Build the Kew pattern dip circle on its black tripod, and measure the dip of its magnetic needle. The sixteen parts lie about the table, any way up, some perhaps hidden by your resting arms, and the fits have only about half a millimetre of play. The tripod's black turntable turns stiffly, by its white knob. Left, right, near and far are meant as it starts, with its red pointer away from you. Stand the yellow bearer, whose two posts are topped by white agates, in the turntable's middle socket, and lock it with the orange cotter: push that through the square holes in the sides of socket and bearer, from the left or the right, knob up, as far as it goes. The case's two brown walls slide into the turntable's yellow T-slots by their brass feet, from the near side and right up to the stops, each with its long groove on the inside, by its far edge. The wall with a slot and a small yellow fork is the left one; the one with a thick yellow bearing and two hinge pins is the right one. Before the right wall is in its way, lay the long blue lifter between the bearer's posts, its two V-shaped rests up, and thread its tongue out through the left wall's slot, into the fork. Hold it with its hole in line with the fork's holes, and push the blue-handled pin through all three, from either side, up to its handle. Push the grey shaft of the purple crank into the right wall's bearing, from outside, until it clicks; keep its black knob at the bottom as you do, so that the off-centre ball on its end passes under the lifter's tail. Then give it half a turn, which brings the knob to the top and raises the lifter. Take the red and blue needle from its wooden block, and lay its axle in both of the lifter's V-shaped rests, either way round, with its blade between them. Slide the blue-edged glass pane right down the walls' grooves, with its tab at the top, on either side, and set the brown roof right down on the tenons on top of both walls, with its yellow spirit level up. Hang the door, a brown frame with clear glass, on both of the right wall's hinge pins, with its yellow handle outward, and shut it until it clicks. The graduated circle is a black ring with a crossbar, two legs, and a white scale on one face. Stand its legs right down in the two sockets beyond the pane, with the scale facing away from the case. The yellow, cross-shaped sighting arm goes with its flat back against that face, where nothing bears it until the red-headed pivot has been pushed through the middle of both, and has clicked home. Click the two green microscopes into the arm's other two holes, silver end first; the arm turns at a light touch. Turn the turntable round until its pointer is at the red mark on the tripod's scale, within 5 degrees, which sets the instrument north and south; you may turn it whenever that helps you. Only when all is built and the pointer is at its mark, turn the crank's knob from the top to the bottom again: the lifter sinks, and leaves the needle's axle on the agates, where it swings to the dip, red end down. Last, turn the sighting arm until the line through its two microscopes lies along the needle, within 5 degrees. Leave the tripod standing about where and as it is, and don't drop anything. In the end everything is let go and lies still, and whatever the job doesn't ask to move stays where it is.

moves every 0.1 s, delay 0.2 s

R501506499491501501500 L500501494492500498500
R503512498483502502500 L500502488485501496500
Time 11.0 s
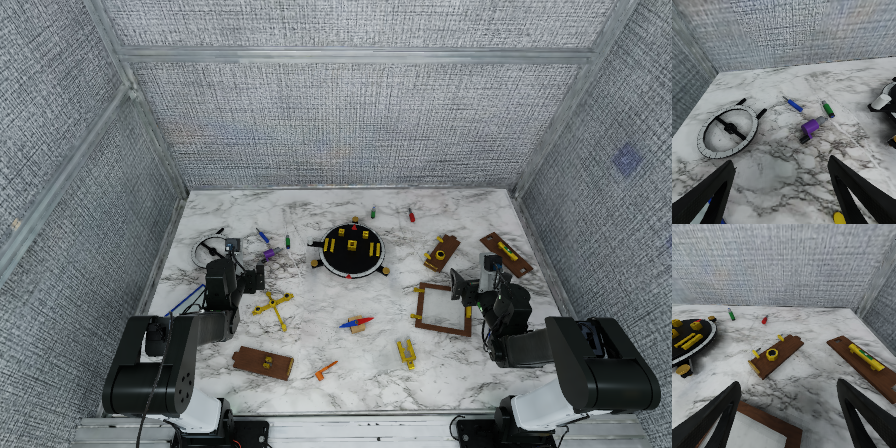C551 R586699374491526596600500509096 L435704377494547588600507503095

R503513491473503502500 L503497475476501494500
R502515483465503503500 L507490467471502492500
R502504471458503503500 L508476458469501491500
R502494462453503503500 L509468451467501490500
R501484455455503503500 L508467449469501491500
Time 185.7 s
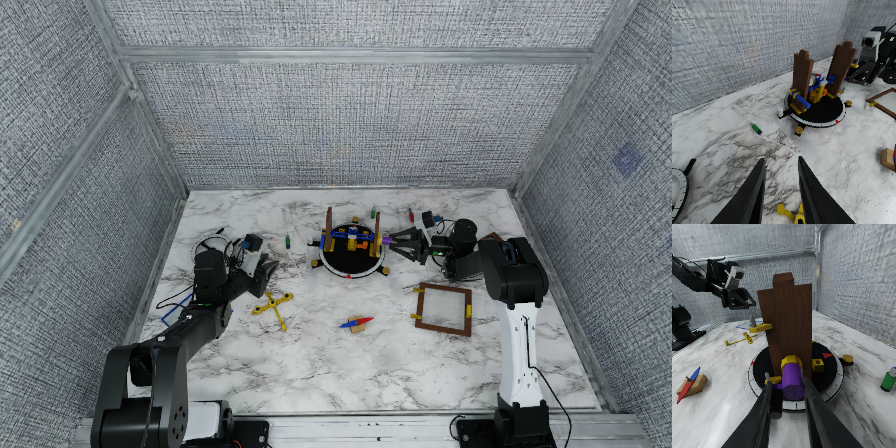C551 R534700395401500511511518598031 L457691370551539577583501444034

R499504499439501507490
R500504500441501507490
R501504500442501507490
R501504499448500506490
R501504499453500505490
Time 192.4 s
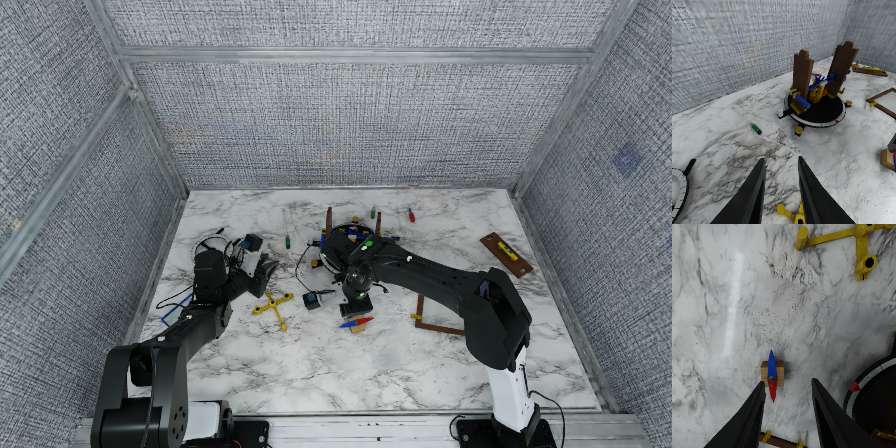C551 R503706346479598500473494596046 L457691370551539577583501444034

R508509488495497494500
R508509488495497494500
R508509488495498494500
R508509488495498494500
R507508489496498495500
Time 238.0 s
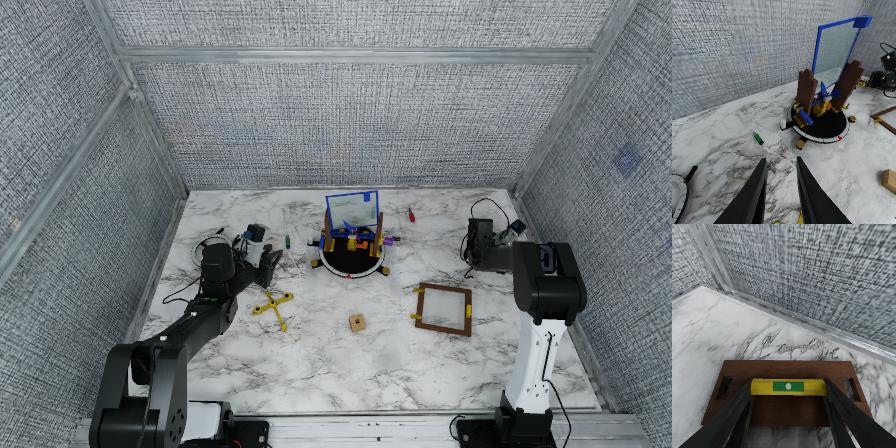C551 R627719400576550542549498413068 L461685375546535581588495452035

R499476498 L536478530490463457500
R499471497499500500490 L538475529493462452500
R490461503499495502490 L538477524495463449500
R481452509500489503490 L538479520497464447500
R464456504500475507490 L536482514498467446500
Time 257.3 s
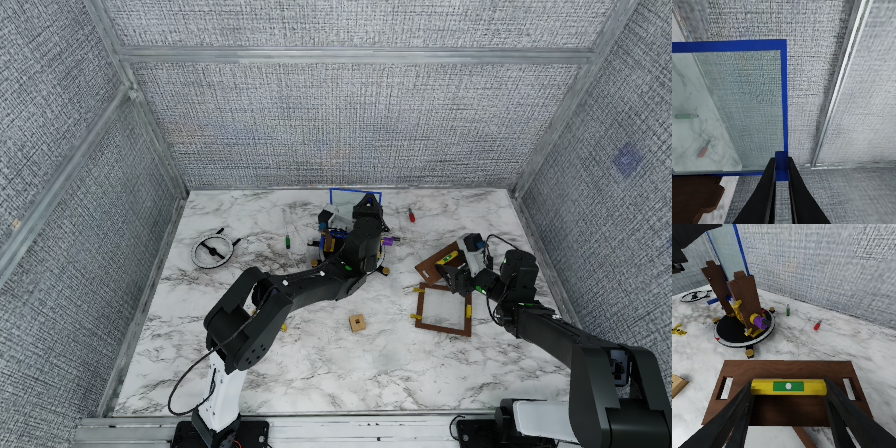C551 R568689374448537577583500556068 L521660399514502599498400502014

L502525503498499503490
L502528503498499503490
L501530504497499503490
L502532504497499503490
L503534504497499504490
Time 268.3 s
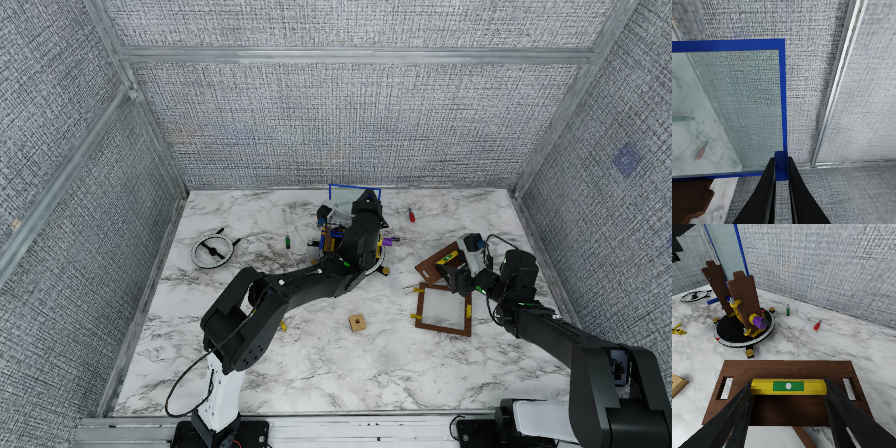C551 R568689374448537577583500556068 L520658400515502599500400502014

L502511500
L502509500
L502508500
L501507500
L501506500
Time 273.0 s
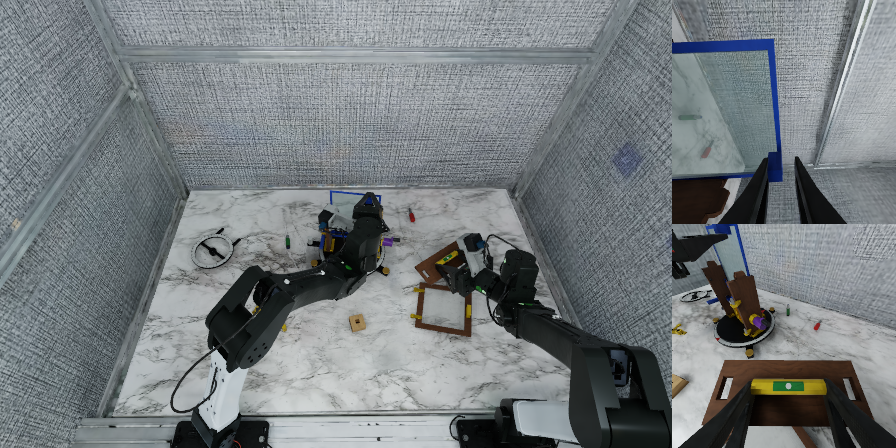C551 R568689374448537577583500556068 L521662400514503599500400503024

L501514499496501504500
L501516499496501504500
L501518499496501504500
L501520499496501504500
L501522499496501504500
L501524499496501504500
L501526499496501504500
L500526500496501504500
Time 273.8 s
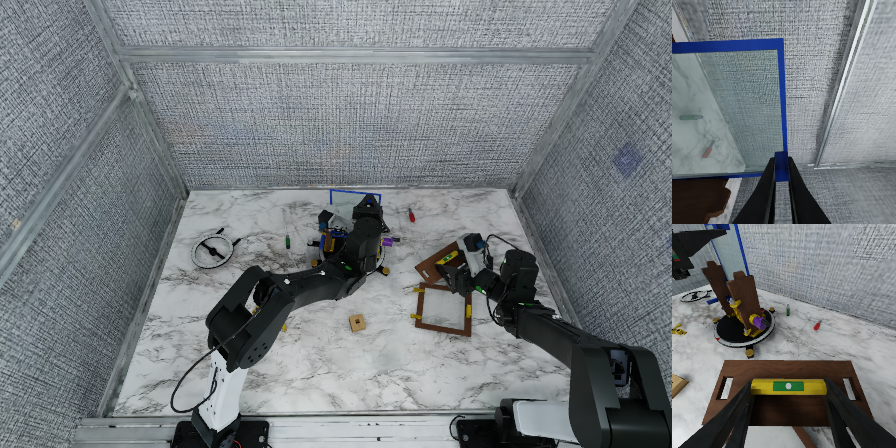C551 R568689374448537577583500556068 L521662400514504599500400504014

L500525500496501504500
L500521499497501503500
L501521499497501503500
L501522499497501503500
L501522499497501503500
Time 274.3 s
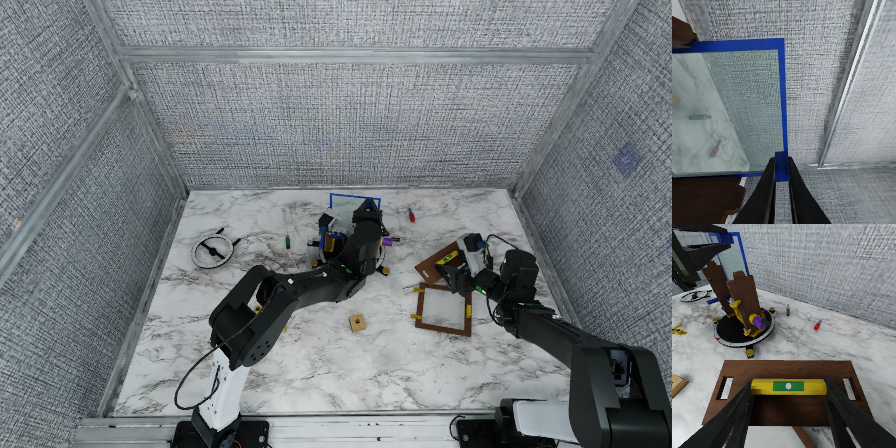C551 R568689374448537577583500556068 L521666400514505599501400505014

L501522499497501503500
L501522499497501503500
L501520499498501503500
L500521499498501502500
L500522499498501503500
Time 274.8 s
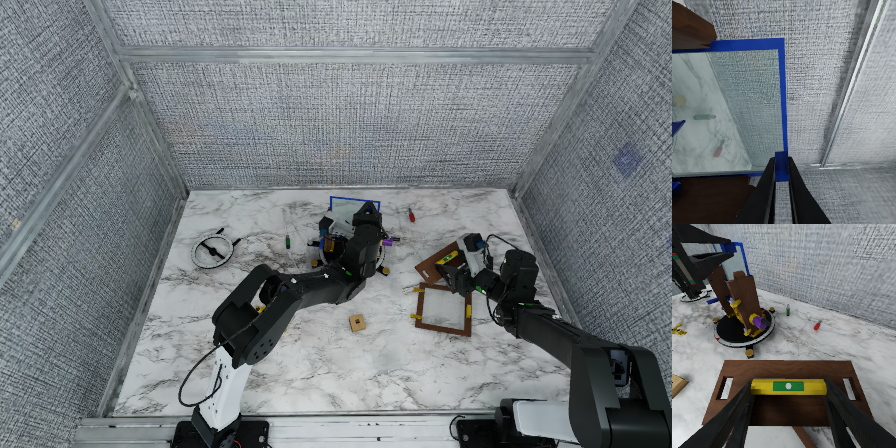C551 R568689374448537577583500556068 L521669400514505599501400505014

L500523499497501503500
L501523499497501503500
L501521498497501503500
L500521498497501503500
L500523498497501503500
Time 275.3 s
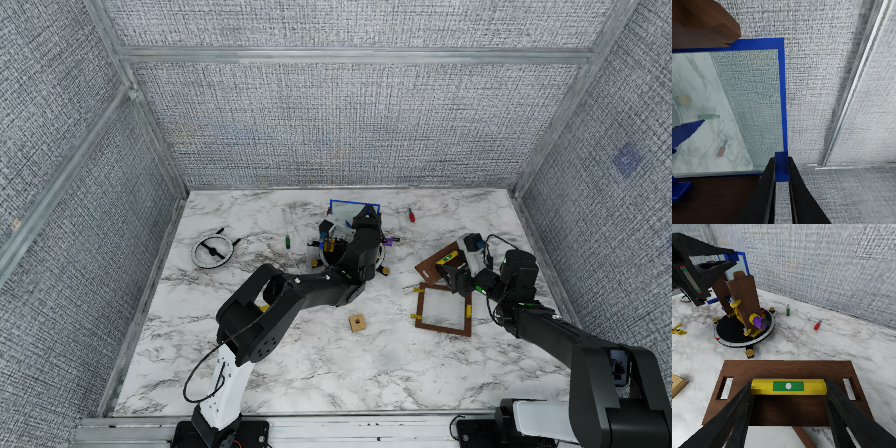C551 R568689374448537577583500556068 L521672400514504599501400504014

L500522499497500503500
L500522499497500503500
L500521499498500502500
L499520499
L499521499498500502500
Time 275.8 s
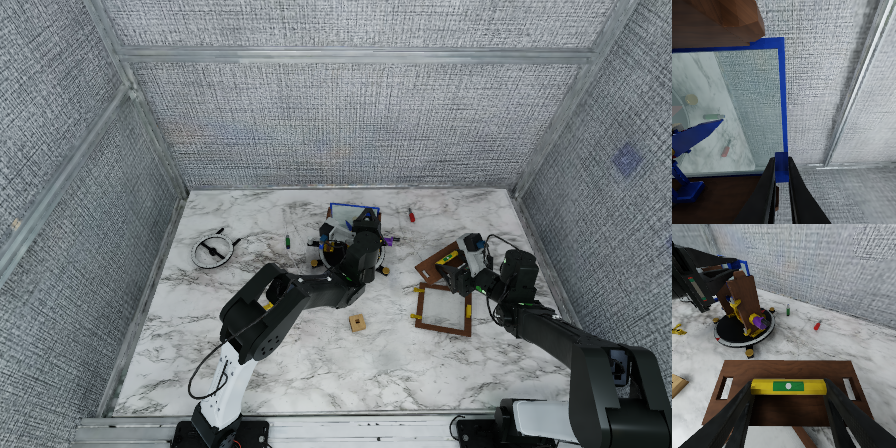C551 R568689374448537577583500556068 L521675400514505599501400504014

L499521498498500503500
L499518498498501502500
L499516498
L499515499
L500513499498500502500
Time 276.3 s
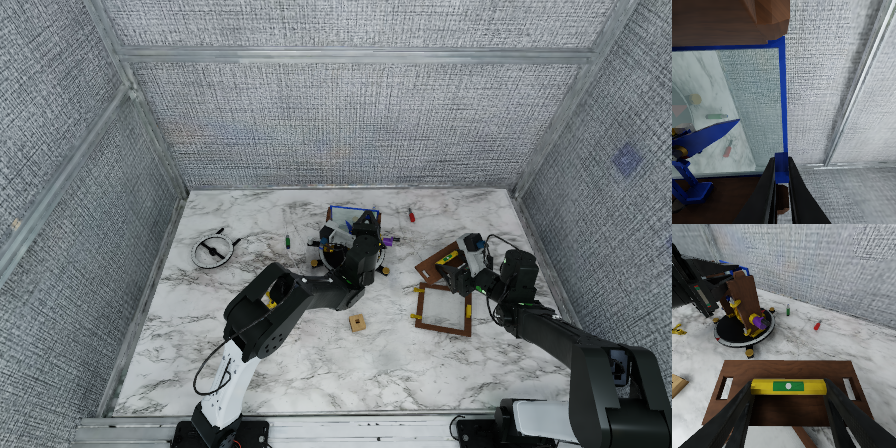C551 R568689374448537577583500556068 L521677400514504599500400504014

L500513499499500502500
L500511499
L499509499499500501500
L499509499
L499508499
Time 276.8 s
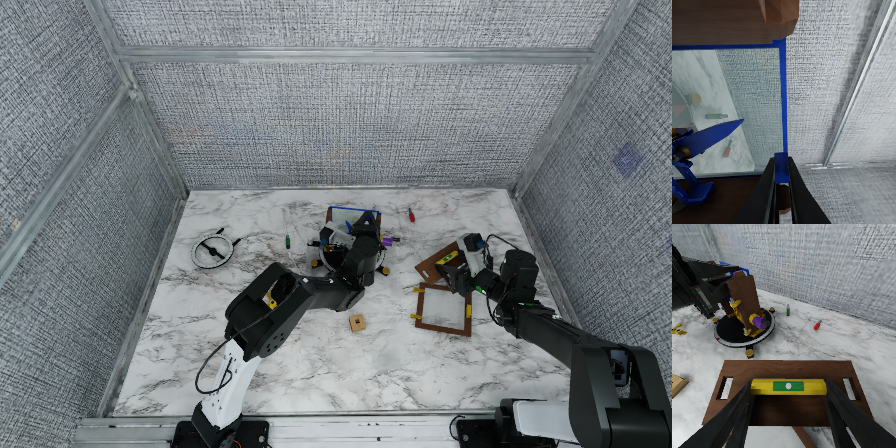C551 R568689374448537577583500556068 L521678400514503599499400503014

L499508499
L499508499
L499508499
L500507499
L500506499
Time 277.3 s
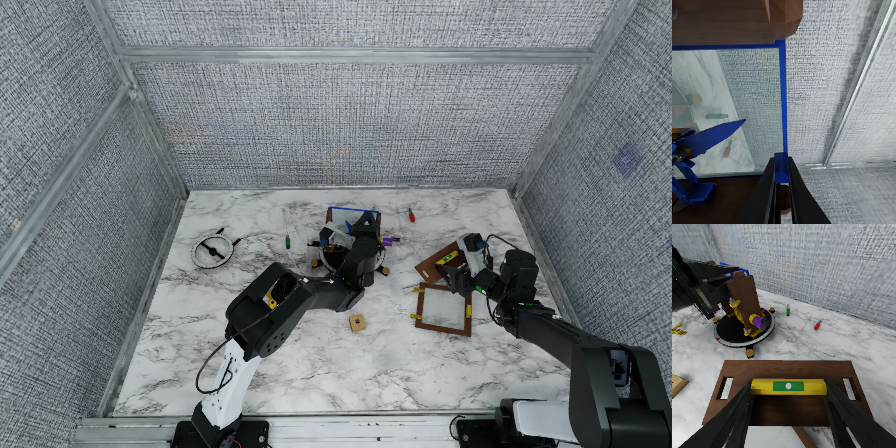C551 R568689374448537577583500556068 L521678400514503599499400503014

L500505500
L500505500
L500505500
L500505500
L500505500
L500505500
L500504500
L500504500
L500504500
L500504500
L500504500
L500504500
L500504500
L500504500
L500504500
L500504500
L500504500
L500504500
L500501500
L500498500500500500500
L501498500500500500518
L500498500500500500518
L500495500501500499511
L500490500503500498500
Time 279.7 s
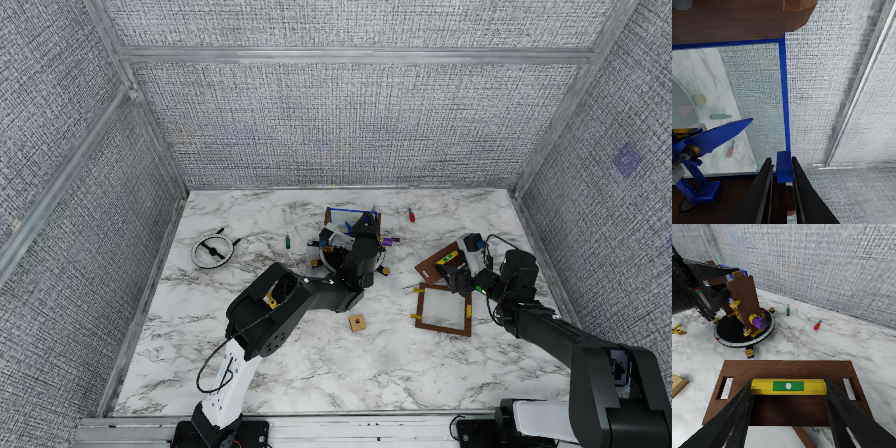C551 R568689374448537577583500556068 L521680400514504599500400504026

L500490500503500498500
L500489500503500498500
L498492494503500498500
L496494488502499498500
L494494483502499498500
L495493479
L496502471497500502500
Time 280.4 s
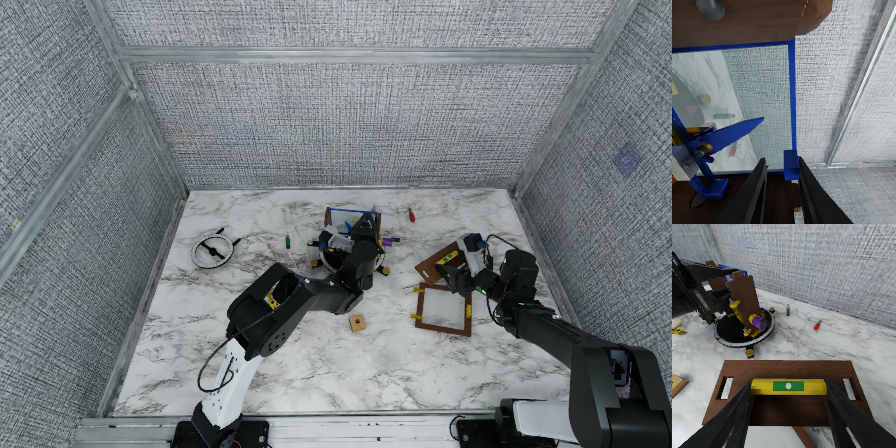C551 R568689374448537577583500556068 L520681398515503599500400503032

L497510465494501505500
L506527457483510512500
L515529454476518515500
L515511469475519511500
L514498484476517507500
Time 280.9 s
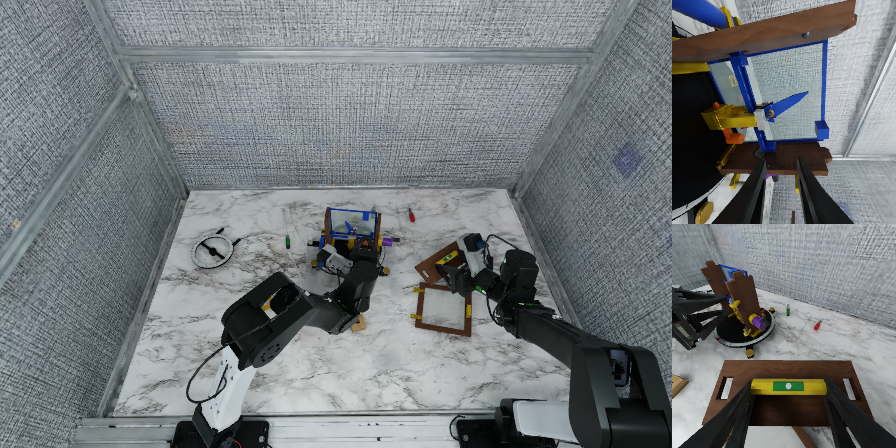C551 R568689374448537577583500556068 L520693385518518597513402516033

L511500489478514506500
L510502489479512505500
L508510491482510504467
L508514495485507502467
L509506505493505499487
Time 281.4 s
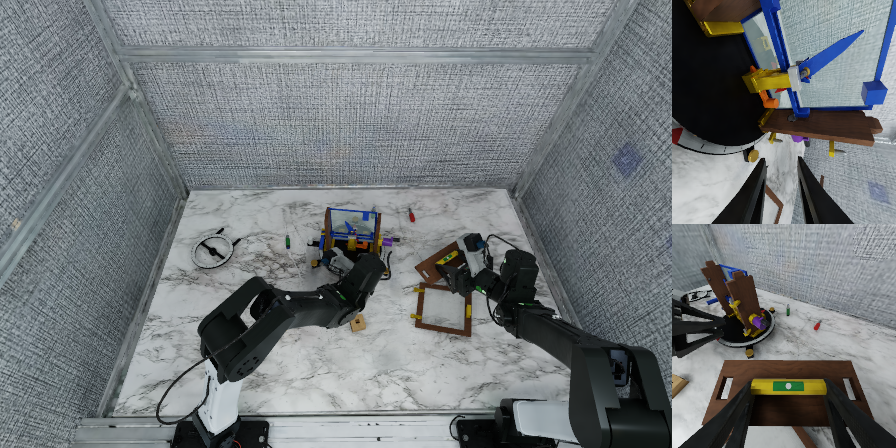C551 R568689374448537577583500556068 L524700377532549581532414540023

L510502513499503497500
L508504514501501496500
L508502513502500496500
L509490512504499495500
L509480511506499494500
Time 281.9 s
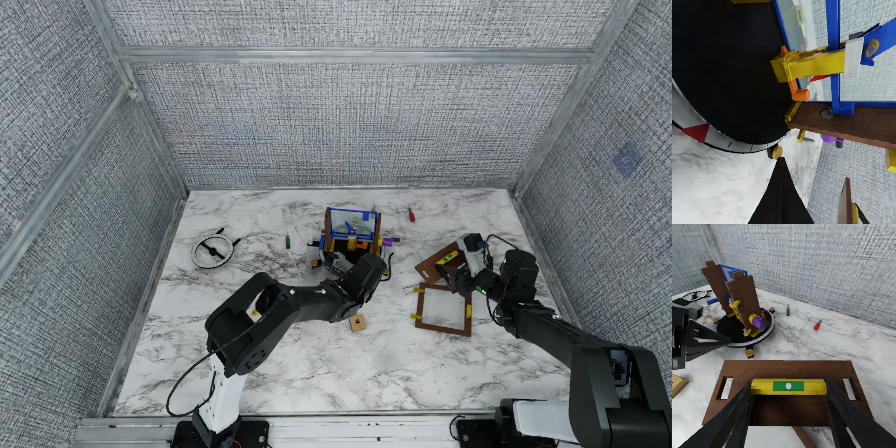C551 R568689374448537577583500556068 L525709376533560573538421548000

L509475511507499493500
L509475511506499493500
L508476510506499494500
L508478510505499495500
L508478510505499495500
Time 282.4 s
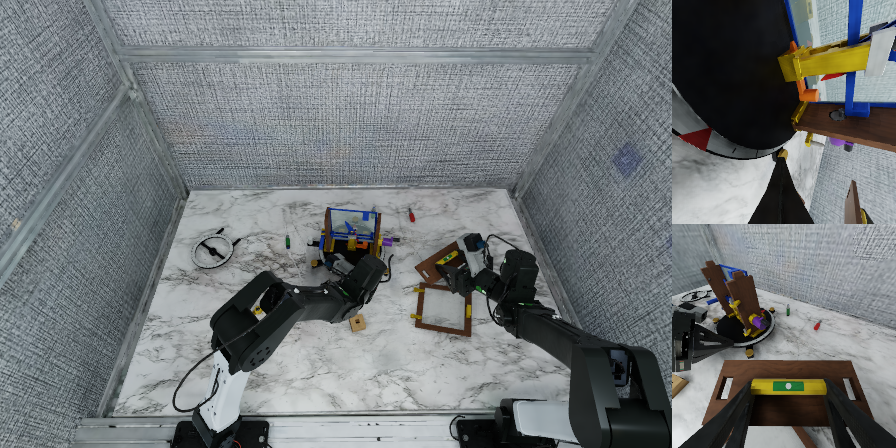C551 R568689374448537577583500556068 L525711377534560572538421548000

L507479509505499495500
L503485506504499496500
L500492503502499498500
L499494501
L498496501
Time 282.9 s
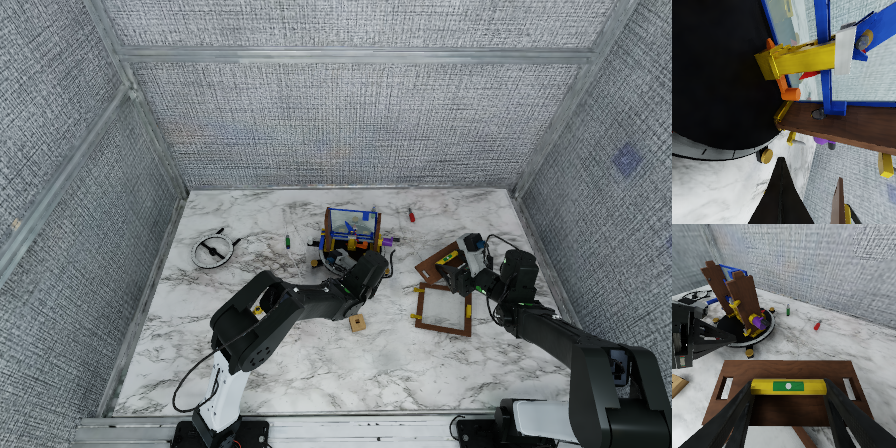C551 R568689374448537577583500556068 L528706379536556575534418545000

L498496501
L499496501
L499496500
L499496500
L499497500
L499498500
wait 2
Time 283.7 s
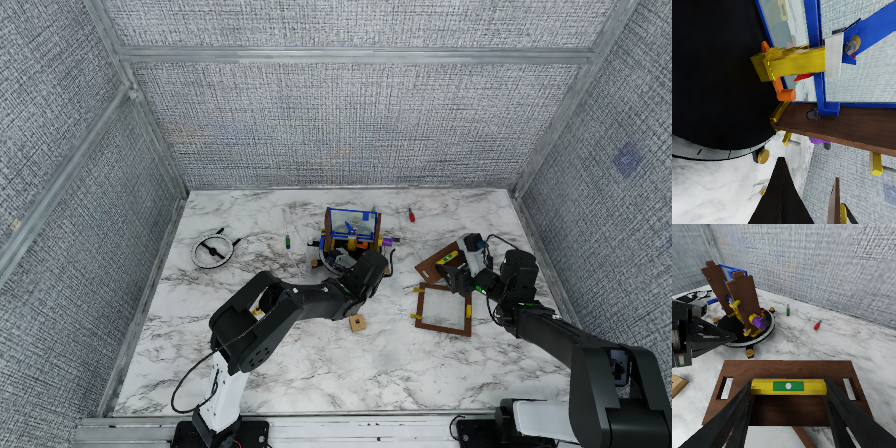C551 R568689374448537577583500556068 L527705379536555575533417545000

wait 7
L501502504
L502504508501500500500
L502507511
L503511512
L504516511
L505522510
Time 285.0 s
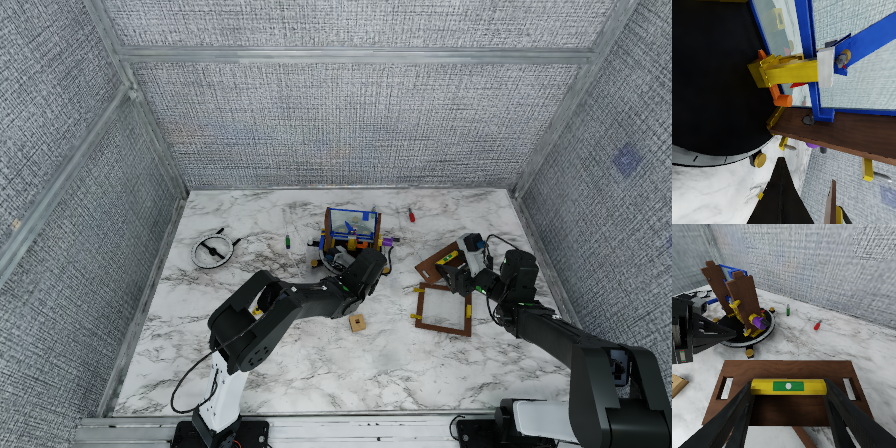C551 R568689374448537577583500556068 L526704381535554577532416544000

L506523508499502501500
L507519508499503501500
L507515506499503501500
L506514505499503502500
L506513504499503502500
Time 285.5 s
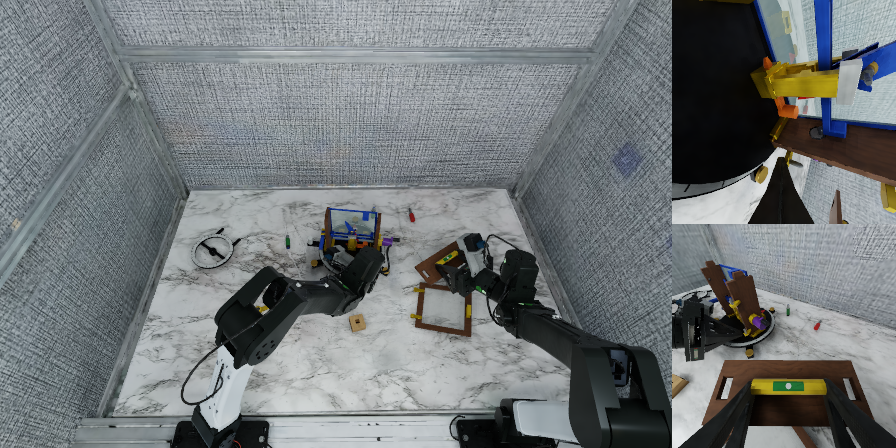C551 R568689374448537577583500556068 L526707384535554577531416545000

L505514503499503502500
L505515503498503502500
L505515502498503502500
L506515502498503503500
L506516502498503503500
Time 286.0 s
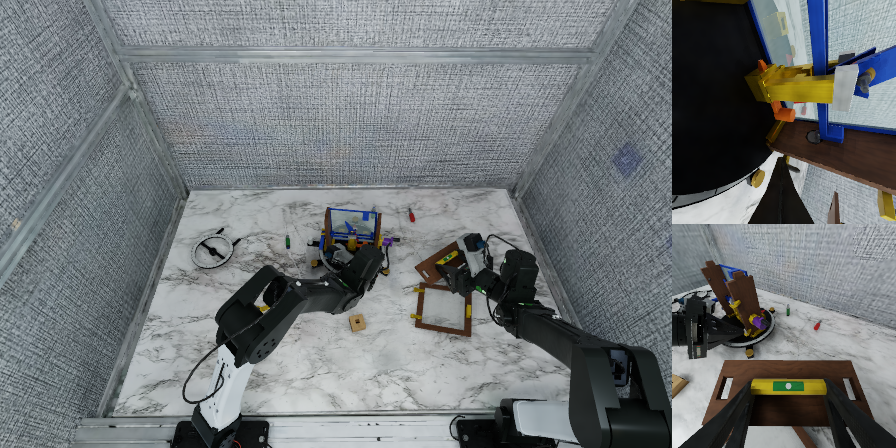C551 R568689374448537577583500556068 L526707385535553577530416544000

L505517502498503503500
L504518501498503503500
L505519502498503503500
L506519503498503503500
L506517504498503503500
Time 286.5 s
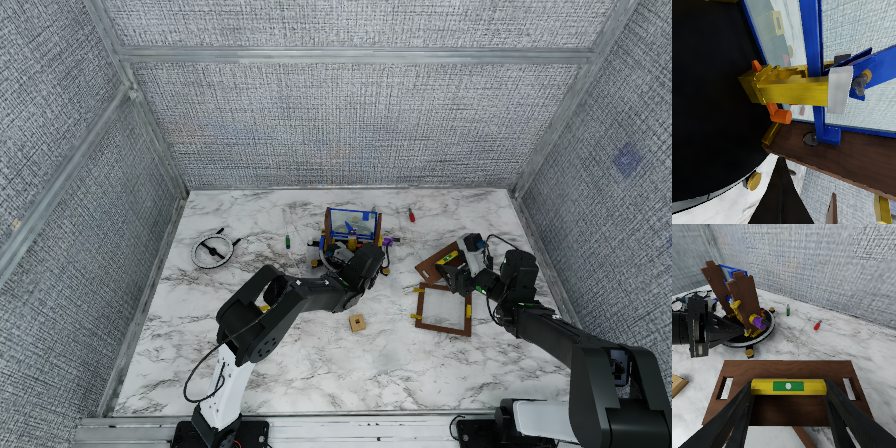C551 R568689374448537577583500556068 L527706386535553577530415544000

L506516503498503503500
L505514504499502503500
L504512506
L503510507500501501500
L503508509
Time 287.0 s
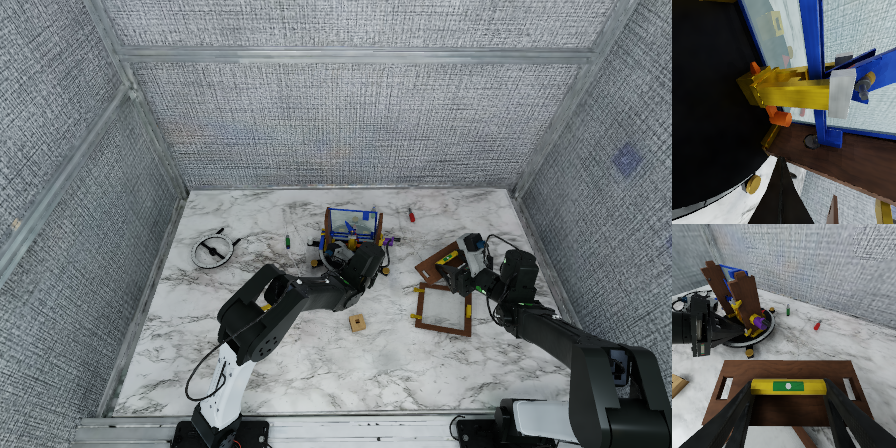C551 R568689374448537577583500556068 L527707387535553577530415544000

L503510506
L503510506
L503512504
L504515502499502502500
L505516501498503503500
L505518499498503503500
L505518499498503503500
L505518499498503503500
L505518499498503503500
L505518499498503503500
L505516499498503502500
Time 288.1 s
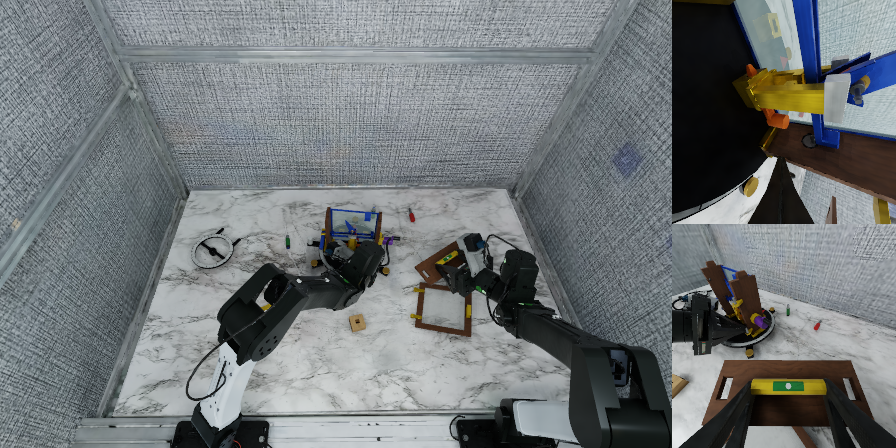C551 R568689374448537577583500556068 L527706388535553578530415544000

L503516498498503502500
L502516497497502503500
L502516497497502503500
L502515497497502503500
L500503500500500501500
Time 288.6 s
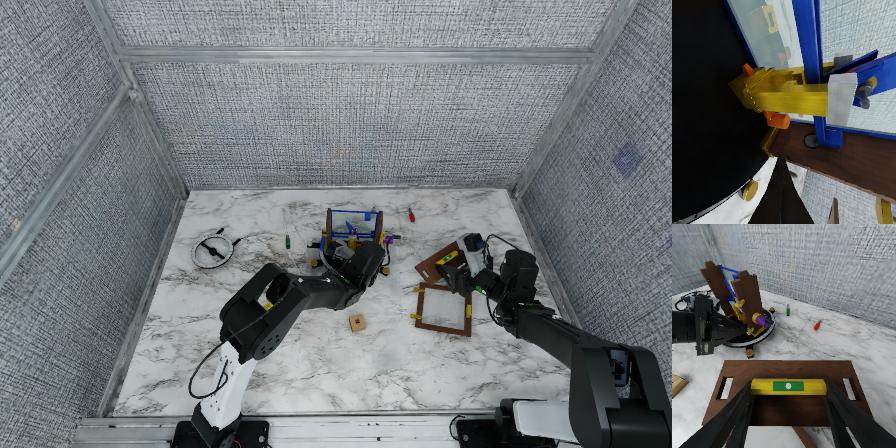C551 R568689374448537577583500556068 L527707388535552578531415543000

L498491503503498499500
L498491503
L498492502
L498492502
L499492502
L498492502
L498492502
L500496501501500500500
L502500499500501500500
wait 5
L499502499499500501500
L497504498499500502500
L497504498
L497504498
L497504498
L497504498
L497504498
L497504498
L499501500499499500500
L501497501500500499500
L501497501
L501497501
L502497501
L501497501
L501497501
L501497501
L501497501
L501497501
L501497501
L501497501
L501497501
L501497501
L502498501
L502497501
L502498501
L501498500
L501498500
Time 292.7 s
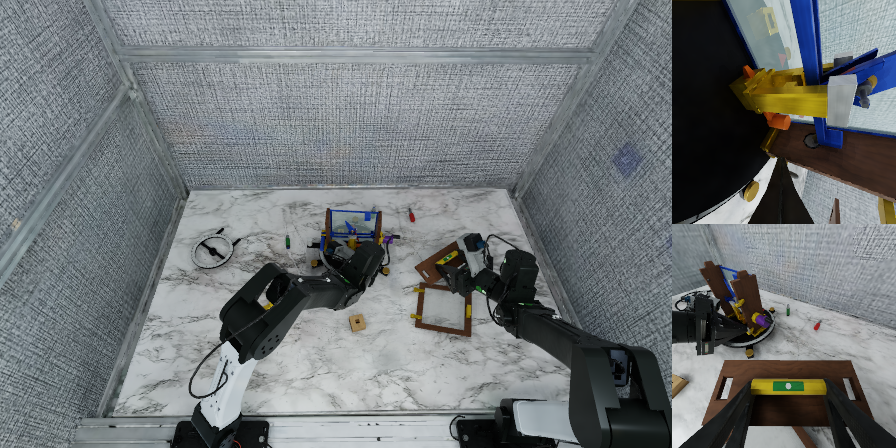C551 R568689374448537577583500556068 L527707388535552578531415543000

L501498500
L501498500
L501498500
hold
hold
L501498500
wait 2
R497496500495504501490 L500496491
R493491500491509501490 L500494481500500501500
R488485500487515500490 L495490470500501503500
R487479501486519499490 L489492461500503506500
R480482505482526497490 L469495455501509514500
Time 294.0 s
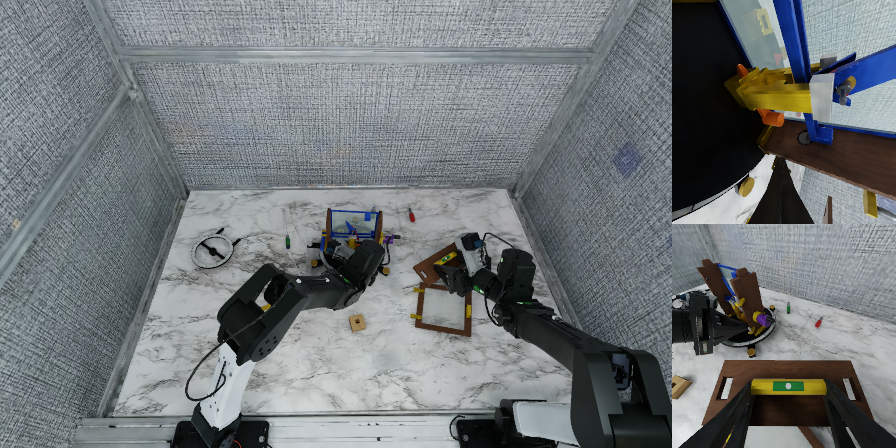C551 R566688374450541577584502553068 L527703387536551578530414542000

R474487508477531494490 L452498454502514521500
R461481514480533492490 L437496453507523530500
R458476519483535490490 L430493456511529535500
R458476523489536489490 L426494462516534539500
R459475526494535488490 L428498464520538542500
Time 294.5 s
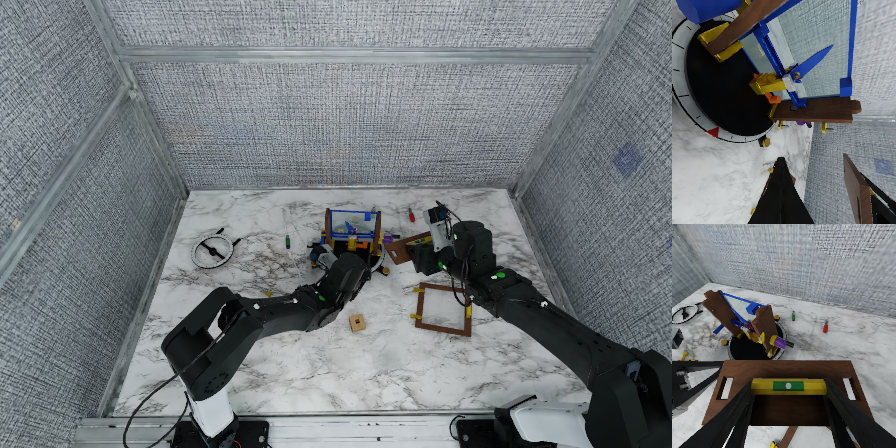C551 R545674378467553578593506536068 L514693370540551576547417530000

R463479527499532488490 L433503472524539543500
R465482528502528488490 L438507476526539543500
R474488525504524489490 L448508486527535540500
R478491524505521490490 L456506493528532537500
R485496522505517492490 L468516497522528532500
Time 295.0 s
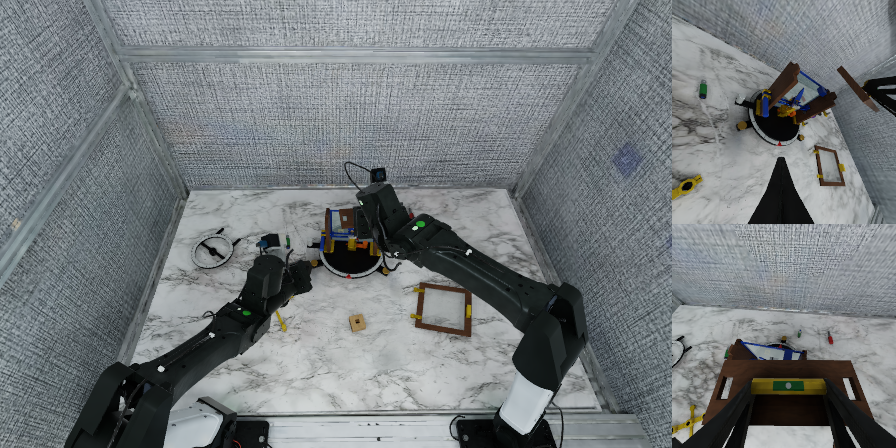C551 R518660390494557582600499509068 L480684363544544578581443487000

R487498522506514494490 L475524499518525528500
R494514516504510494490 L485516505517521523500
R498528511502507495490 L487506510517517520500
R503523504502506497490 L492503511516515516500
R505512501503505499490 L493501512515512513500
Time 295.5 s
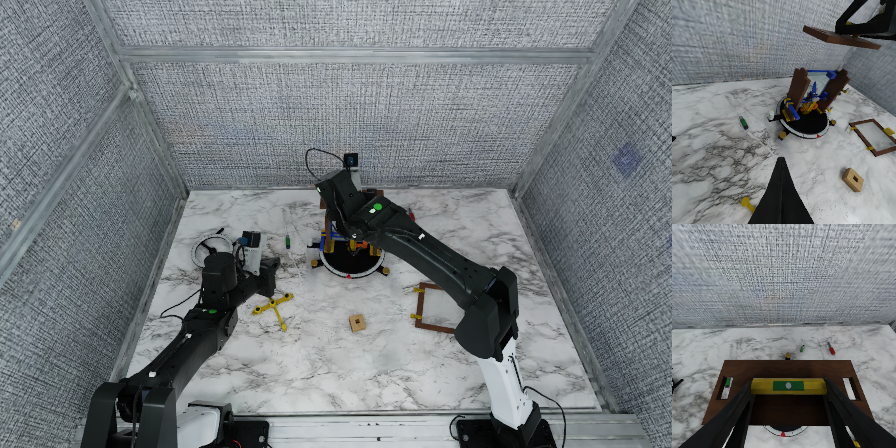C551 R508659400507551586600495495068 L462685366547541578588480457000

R505507501503504500490 L496504513512510511500
R505506501502503499490 L498508511509509509500
R505501501502503499490 L498513506504506507500
R505496501503503500490 L498518501501504505500
R505495501503503500490 L499516498499502503500
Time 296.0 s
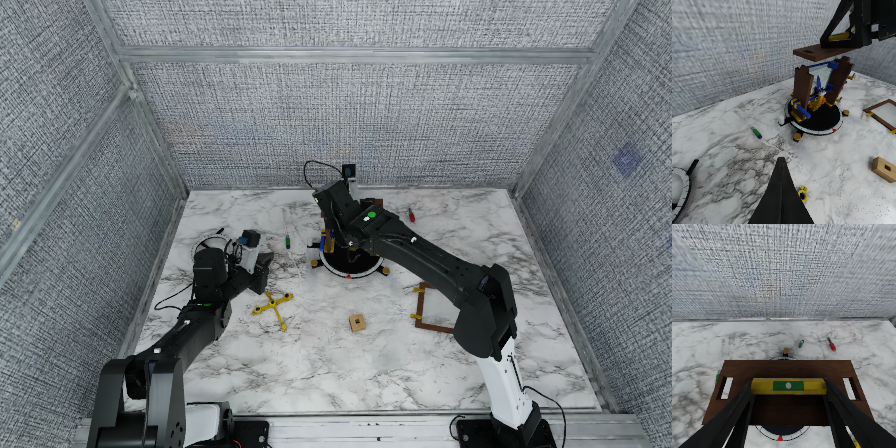C551 R509666400509552585600492494068 L458686371550537579585498447000

R505495500503503500490 L500515498499502502500
R506495500503503500490 L501515497498502501500
R506495500503503500490 L501515497498502501500
R506493500502503500490 L501515497497502501500
R505491500502502500490 L501516497497502500500
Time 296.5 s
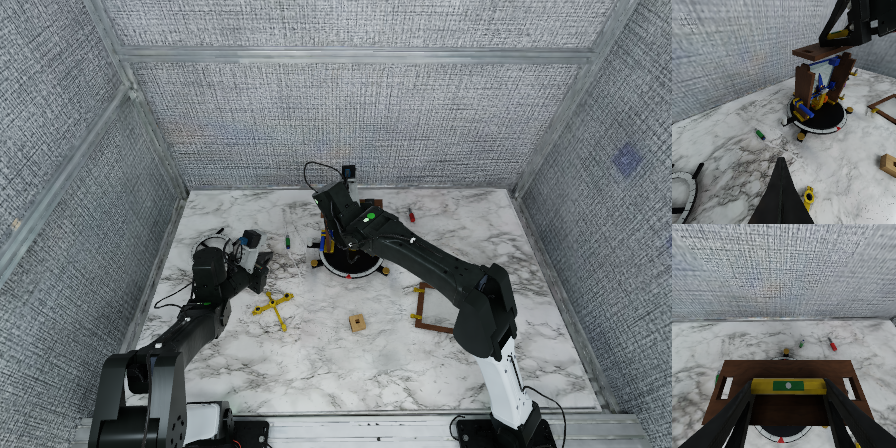C551 R509668400510552585599492493068 L457686371550536579584502446000

R504490499 L501515496497502500500
R502491499 L501511496
R501493499 L501505497
R501497500
hold
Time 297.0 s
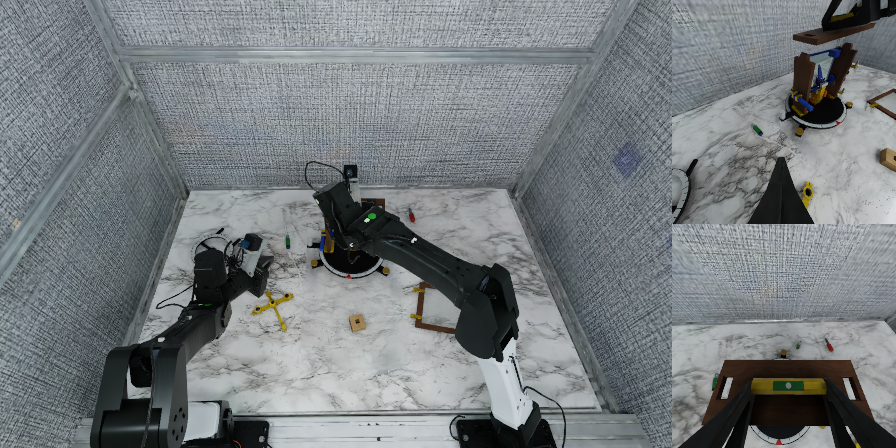C551 R510666400511550586599492491068 L457690371551539577583501445000

hold
hold
hold
R499502500
R499503500
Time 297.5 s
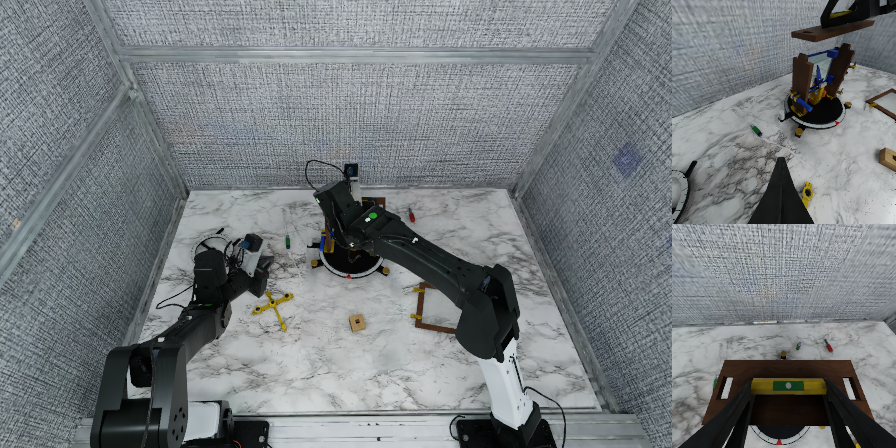C551 R510665400511550586599493491068 L457690370551538577583501444000

R499503500
R499503500
R497507500499498500490
R495511500499497500490
R494515500499496500490
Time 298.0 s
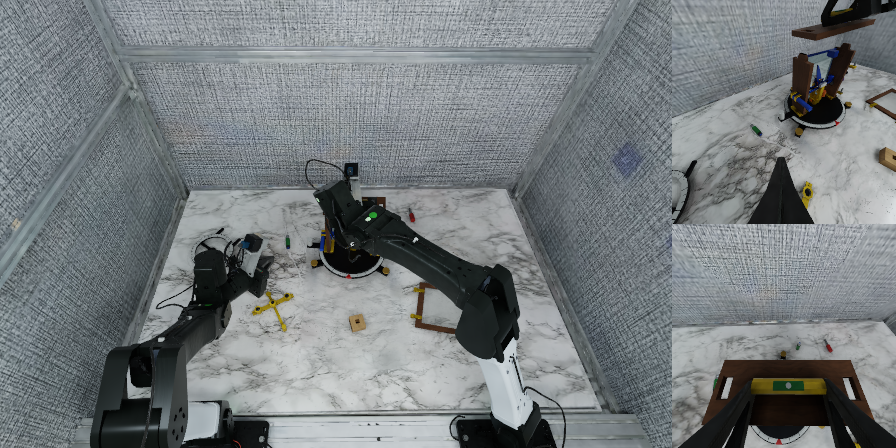C551 R510665400511550586599493491068 L457690370551538577583501444000

R494518501499497499490
R495514501
R496508502501499501490
R496508502
R497510501
R497509501
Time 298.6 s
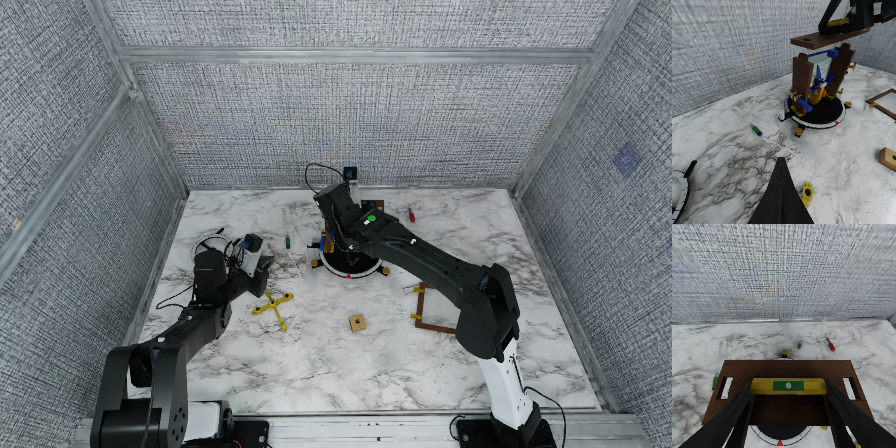C551 R510667400510550586599493492068 L457690370551538577583501444000

R497510500
R498509500
R498510500
R498510500
R497509500
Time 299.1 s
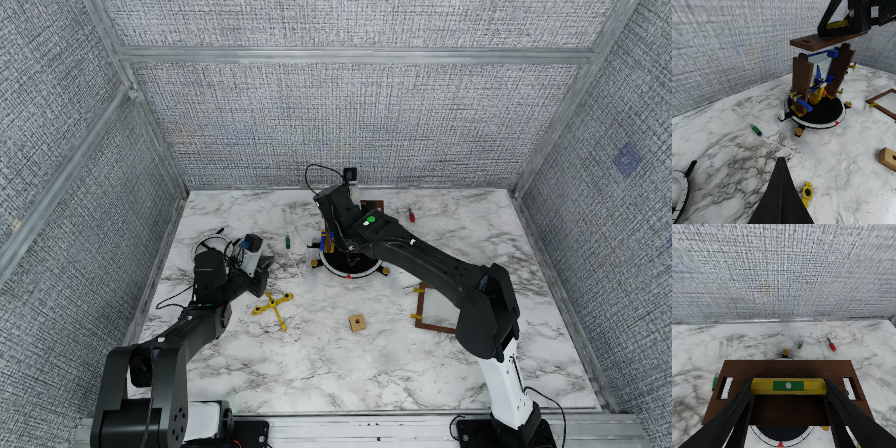C551 R509668400510550586599493492068 L457690370551538577583501444000

R497508500
R497507500
R497507500
R498507500
R498506500
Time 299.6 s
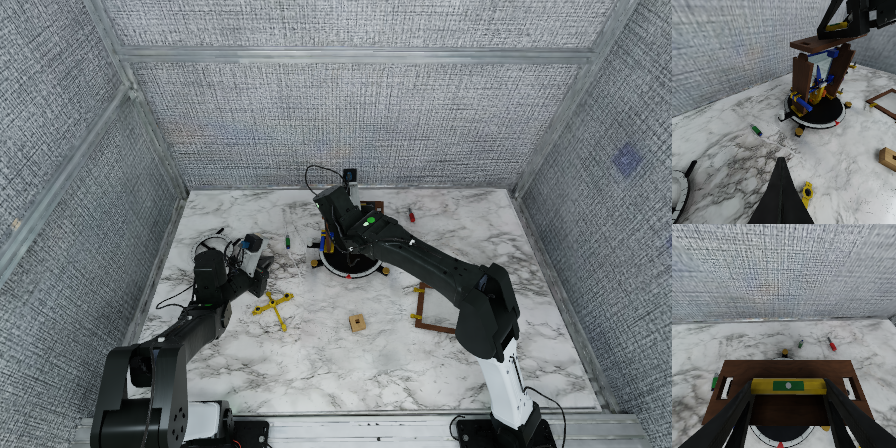C551 R509669400510550586599493492068 L457690370551538577583501444000

R498504500
R498501500
hold
hold
hold
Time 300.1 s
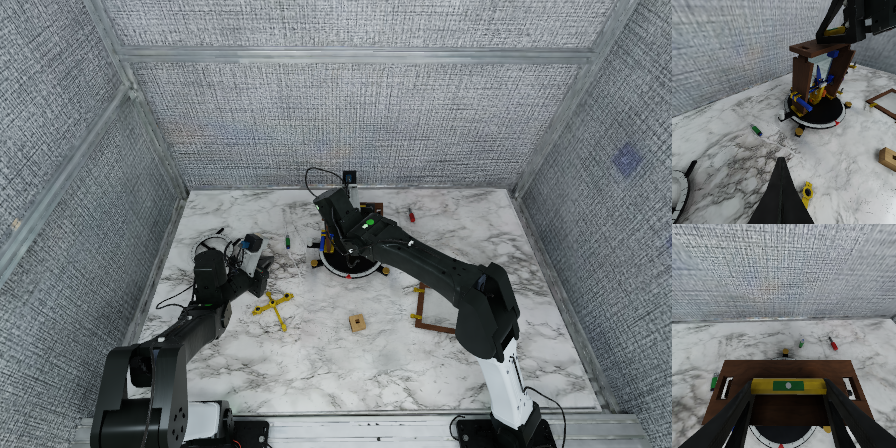C551 R509670400510550586599493492068 L457690370551538577583501444000

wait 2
R499501500500501500490
hold
R500502500
R500502500
R501502500
R501503501
R501504501
R501504501
R501505501
R501505501
R501505501
R503505502
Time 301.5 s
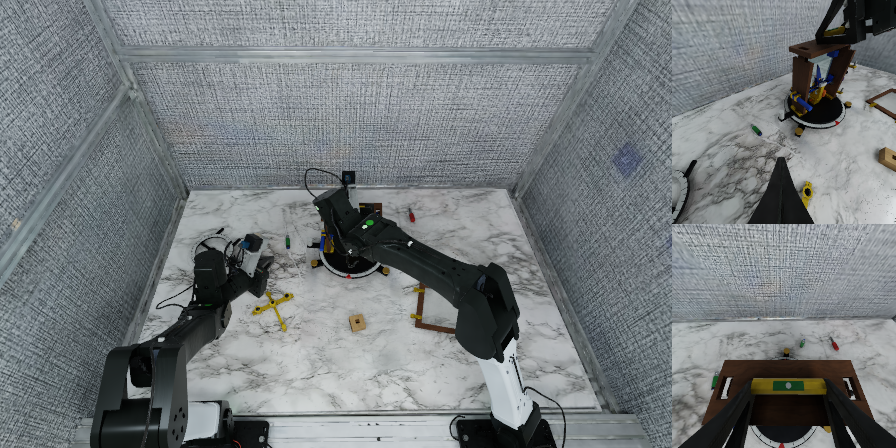C551 R509671400510550586600493493068 L457690370551538577583501444000

R505505502
R506504502
R506503502
R507502501
R507501500
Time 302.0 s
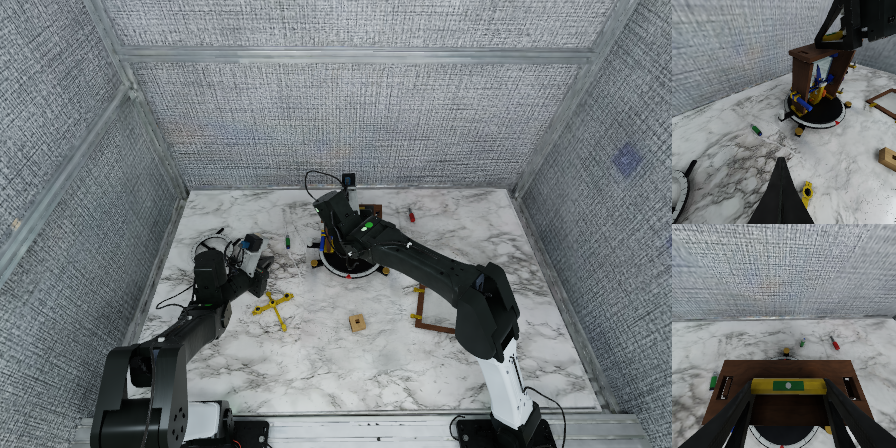C551 R509672400510550586599493493068 L457690370551538577583501444000

R506501500500500501490
R504502500500500503490
R504502500
R504502500
R504502500
